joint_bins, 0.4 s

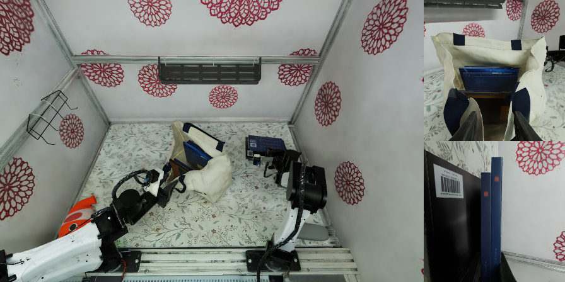R joints -17 113 44 47 -29 -93, 477 -362 80, 92 23 -30, 32 -5 95, 16. L joints -51 48 22 14 -15 -3, 235 85 219, 80 -57 -17, -58 -82 -1, 43. Camera -127 -68 881, 64 -1 -77, -1 -100 0

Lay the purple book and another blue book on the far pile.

128 134 126 136 129 129 0 128 128 128 128 128 128 0
